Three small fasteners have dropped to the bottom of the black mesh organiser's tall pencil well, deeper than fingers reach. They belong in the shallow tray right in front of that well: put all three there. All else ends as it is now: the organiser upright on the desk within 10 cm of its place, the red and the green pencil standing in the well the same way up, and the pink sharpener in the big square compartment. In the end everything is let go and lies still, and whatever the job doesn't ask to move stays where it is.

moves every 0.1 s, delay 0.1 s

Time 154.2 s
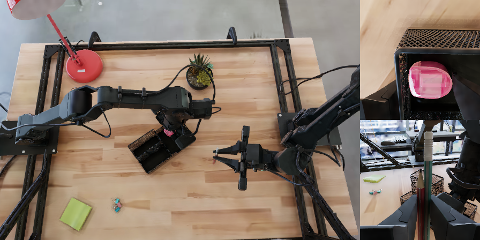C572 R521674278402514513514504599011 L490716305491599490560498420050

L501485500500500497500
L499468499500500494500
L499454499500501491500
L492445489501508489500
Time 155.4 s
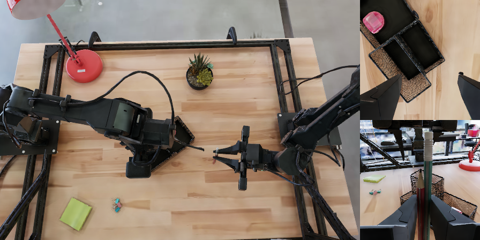C572 R521674278402514513514504599011 L471680278509599491496492400052

L464527452505536502492
L464528452505535502488
L464528452505535502492
L468525456505532501490
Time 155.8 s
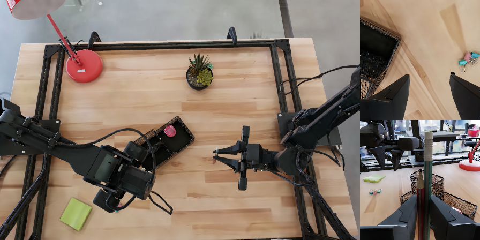C572 R521674278402514513514504599011 L456691259502600495448496415037

L471523461504529501494
L480516473503519501494
L488510482502513501500
L496504493501505500500
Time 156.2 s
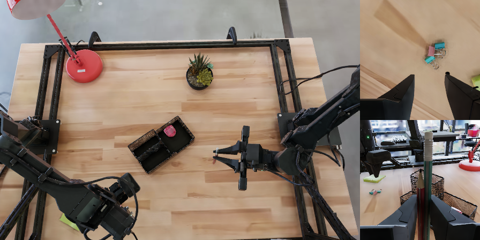C572 R521674278402514513514504599011 L446699245498600500422498438028

L499501498
hold
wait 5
L500506496500504500500
L500511493499507500500
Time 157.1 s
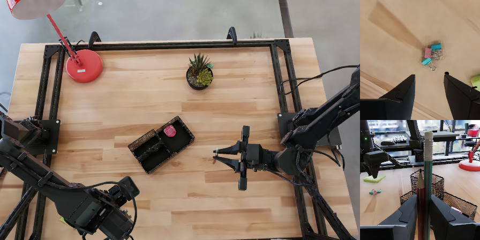C572 R521674278402514513514504599011 L446700244499600500420499440027

L499527487500513500500
L499537482501518500500
L498538486501514500500
L499532494500507500500
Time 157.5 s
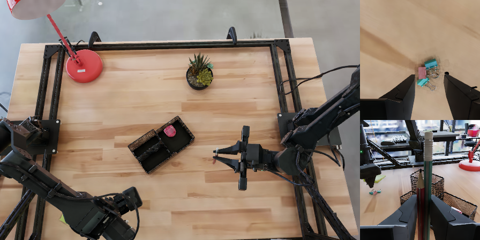C572 R521674278402514513514504599011 L445711239499600500410499456027

L500522500
L500515500
L500507499
L499503500
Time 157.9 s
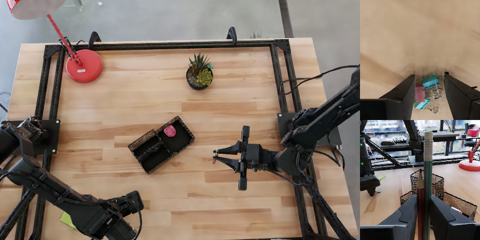C572 R521674278402514513514504599011 L445718239499600500409499459027

L500502501
L499503501
L499503501
L499503501
L498503501
L499502500
L499503501
L499502501501500501473
L499502501501500501473
L500502501501499500485
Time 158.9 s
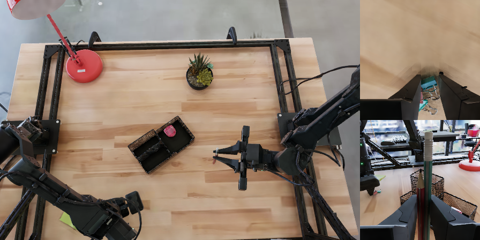C572 R521674278402514513514504599011 L445718238498600499409498459016

L500502501501500500485
L499502501501500501485
L499502501
hold
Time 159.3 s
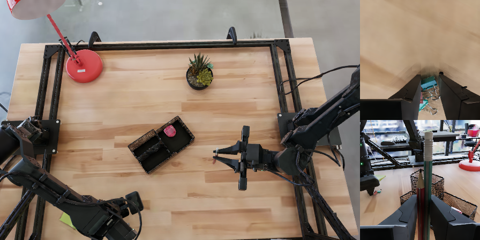C572 R521674278402514513514504599011 L445718238498600500409499459016

hold
L504500496
L508499493
L500500500
L500500500
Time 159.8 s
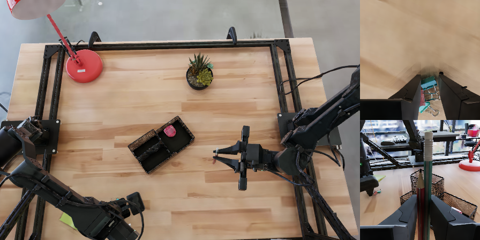C572 R521674278402514513514504599011 L446718238498600501409498458016

L503499496
hold
hold
hold
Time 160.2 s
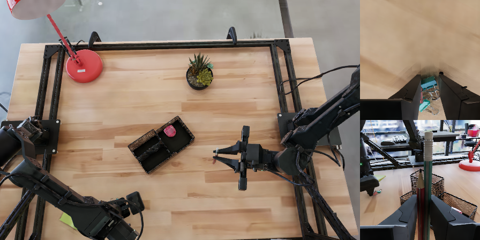C572 R521674278402514513514504599011 L446718238498600501409499458016

L500498500
L500496501
L503495497
L505495495
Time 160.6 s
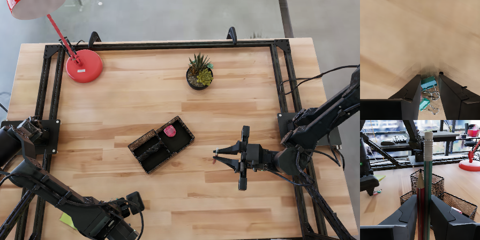C572 R521674278402514513514504599011 L446718238498600501409498458016

L508496492
L509497491
L508494491
L506492494
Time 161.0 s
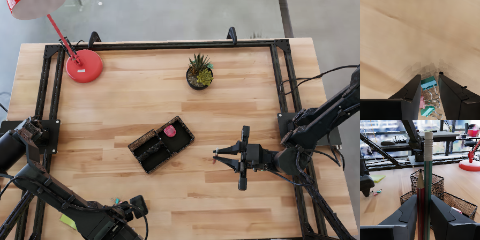C572 R521674278402514513514504599011 L449716235498600501409499458016

L503495497
L501498498
hold
hold
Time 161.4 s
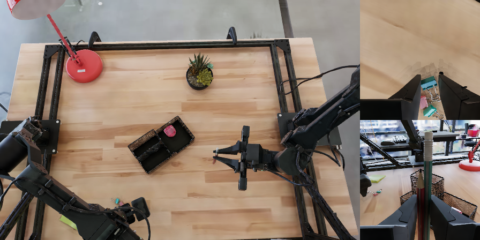C572 R521674278402514513514504599011 L450715234498600501409498458016

hold
L500492501
L501486501
L506481509501498501490
L510480517502497501490
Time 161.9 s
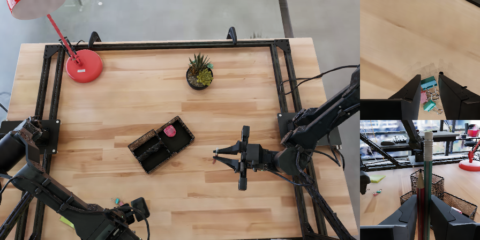C572 R521674278402514513514504599011 L451711234498600501409498458016

L519484534503495502490
L526491546504494502490
L531494556506492502490
L533494559506492502490
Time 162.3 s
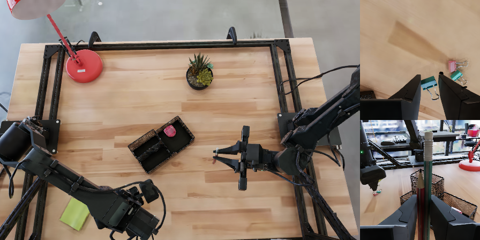C572 R521674278402514513514504599011 L459706249494600505413498451016

L532493557506492502490
L531493556505492502490
L523499542504494502490
L517504531503496502490
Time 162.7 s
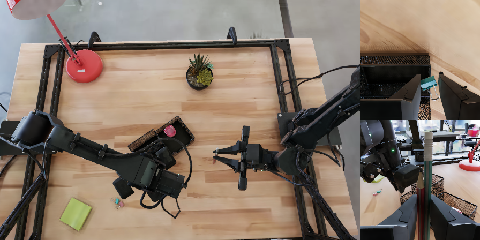C572 R521674278402514513514504599011 L470703271490599511419499442016

L507517516
L503526508
L500526502
L501520500
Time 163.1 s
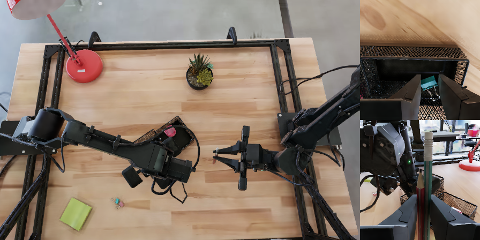C572 R521674278402514513514504599011 L473711278488598513420499440016

L501509500
L500503500
hold
hold
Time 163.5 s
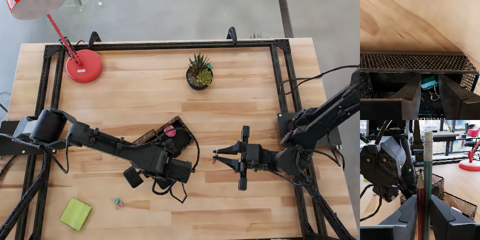C572 R521674278402514513514504599011 L473714278488598513420498440016

L500500500500500500514
L500500500500500500510
L500494499500500500507
L500488499
L499479497500499499500
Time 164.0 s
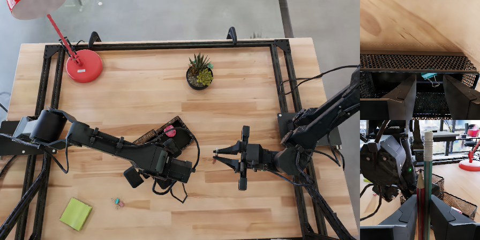C572 R521674278402514513514504599011 L473713278488598513420499440025

L497472496500498499500
L489478487498493499500
L481487480497488498500
L471494469496481497500
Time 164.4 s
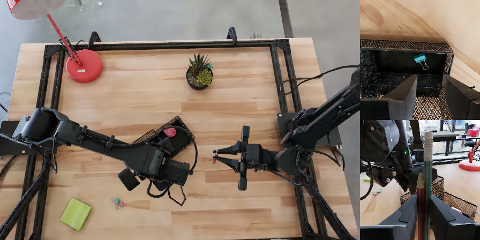C572 R521674278402514513514504599011 L470704274489599512424499435025

L464496462496477496500
L458497458495474496500
L457496456494474495500
L463496461495477496500
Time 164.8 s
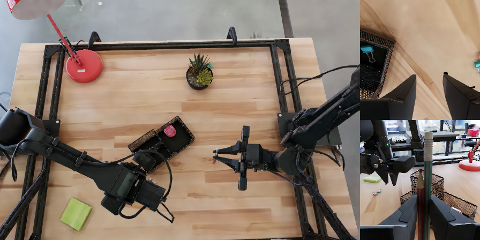C572 R521674278402514513514504599011 L456702258493600505448500414025

L468497468496479497500
L478498479497486498500
L486499486498491498500
L495499494499496499500
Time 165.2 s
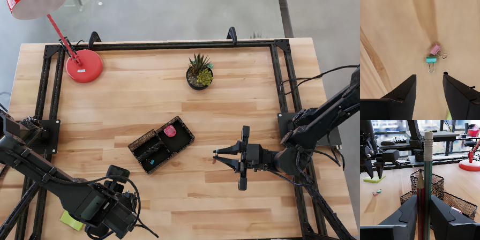C572 R521674278402514513514504599011 L446701246498600499471499404025

L498499498
hold
hold
hold
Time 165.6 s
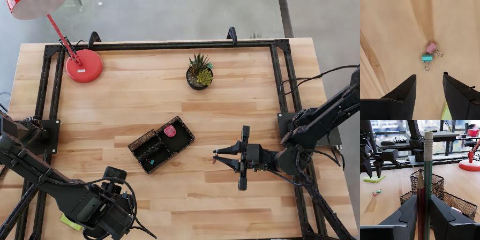C572 R521674278402514513514504599011 L445701245498600499473498404025

hold
L501505499500505499500
L500511500500511500500
L499522500501522500500
L500530499501530499500
L500532500501522499500
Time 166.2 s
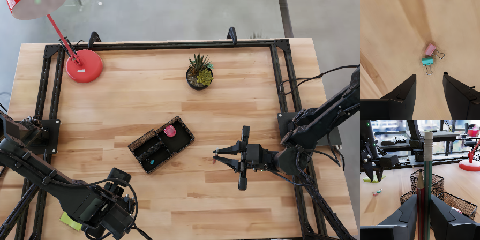C572 R521674278402514513514504599011 L445706245498600499454498411025

L499529500500511500500
L499521501
L500515500
L499507500
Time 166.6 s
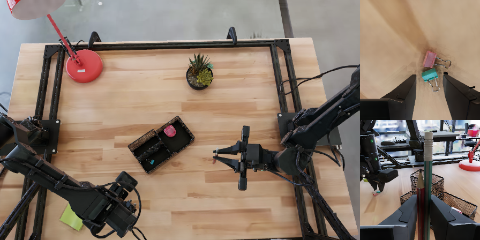C572 R521674278402514513514504599011 L444717246498600499440498420025

L499503500
hold
hold
hold
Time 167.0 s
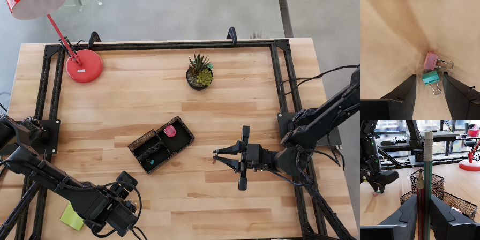C572 R521674278402514513514504599011 L444718246498600499440498420025

hold
L500500500500500500475
L501499500500500500475
L500500500500500500484
L500500500500500500484
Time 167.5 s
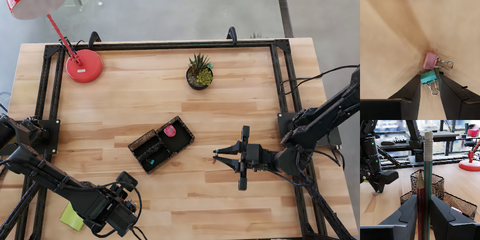C572 R521674278402514513514504599011 L444718246498600499440498420016

L500500501501500500484
hold
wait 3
L500494501
L501487500
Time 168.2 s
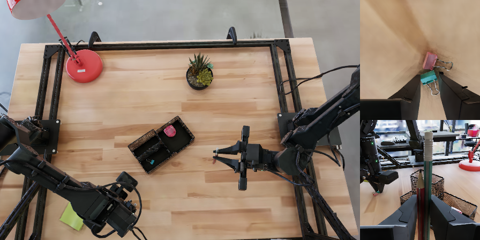C572 R521674278402514513514504599011 L444718246498600499440498420016

L508480507501501500490
L514477513502503501490
L527481528504506503490
L537486537505509504490
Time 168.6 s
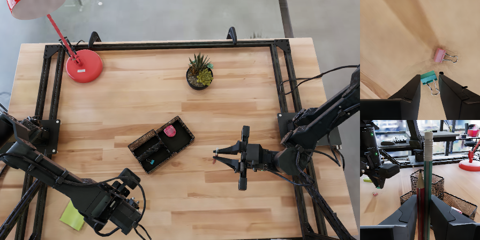C572 R521674278402514513514504599011 L448710249496600501438499422016

L544488545507511505490
L545487546507511505490
L544487545507511505490
L541488543507510505490
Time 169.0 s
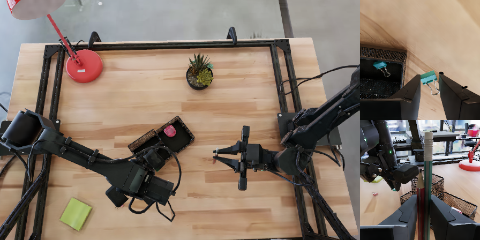C572 R521674278402514513514504599011 L464705267489599510427499432016

L531495533505508503490
L523501523504506502490
L511516512502503501490
L506526506
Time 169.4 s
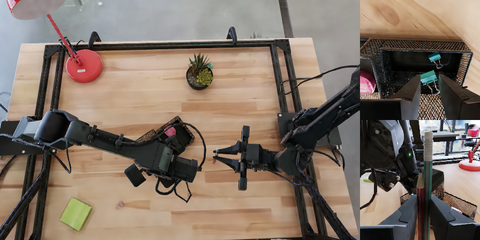C572 R521674278402514513514504599011 L475705280486598517421499439016

L500526503
L501518501
L500509500
L500503500
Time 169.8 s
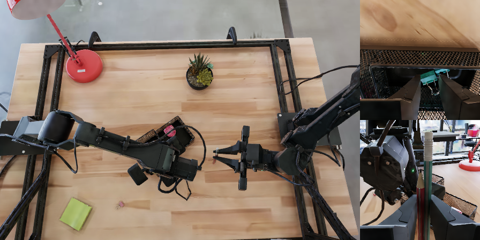C572 R521674278402514513514504599011 L476713280486597517420499439016

hold
hold
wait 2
L501499500500500500514
L500500500500500500509
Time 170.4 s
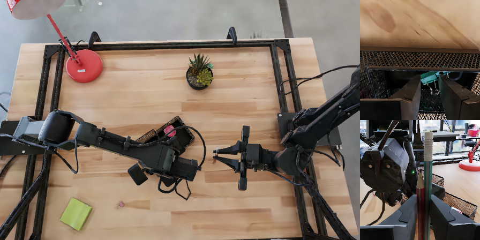C572 R521674278402514513514504599011 L476714281486597517420499439016

L500493500500500500507
L499488499
L499477497500503500500
L497471494499505500500
